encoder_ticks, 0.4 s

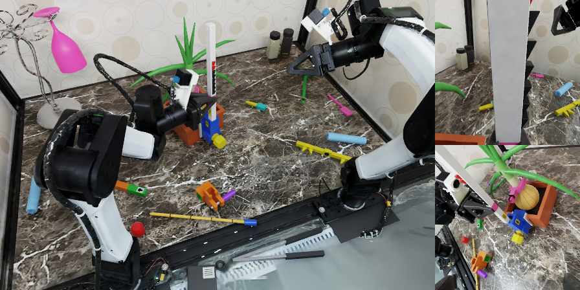R joints -14 71 70 -67 -60 -27, 265 -220 281, 40 80 -45, 60 -60 -54, 94. L joints -31 98 41 54 42 -2, 322 -13 193, 30 -95 -5, -95 -31 8, 16. Camera -237 166 730, 59 -21 -78, -34 -94 0
1887,2851,2842,1291,1360,1737,94,1692,3162,2514,2657,2528,2028,16

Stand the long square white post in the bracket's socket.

1887,2851,2842,1291,1360,1737,95,1696,3176,2509,2729,2532,2042,0
